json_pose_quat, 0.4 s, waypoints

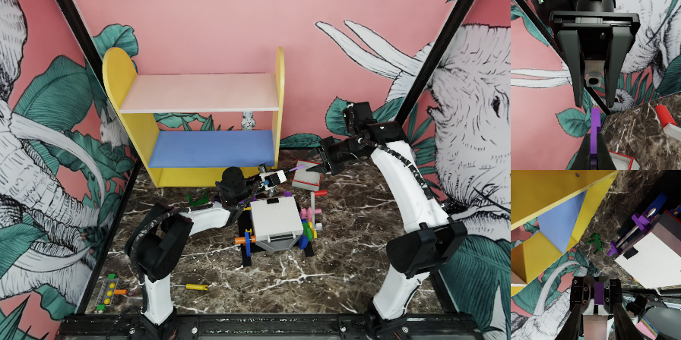R 381 -119 312, 24 68 -69, -70 -37 -61, 29. L 378 -71 286, 33 -93 19, -71 -37 -60, 5. Camera -112 36 878, 64 0 -77, -1 -100 0
{"right": {"position": [0.381, -0.119, 0.312], "rotation": [0.389, -0.828, 0.402, 0.044], "gripper": 0.029}, "left": {"position": [0.378, -0.071, 0.286], "rotation": [0.220, 0.375, -0.514, 0.739], "gripper": 0.005}}

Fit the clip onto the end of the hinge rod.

{"right": {"position": [0.390, -0.103, 0.294], "rotation": [0.387, -0.828, 0.404, 0.042], "gripper": 0.028}, "left": {"rotation": [0.220, 0.375, -0.515, 0.739], "gripper": 0.000}}
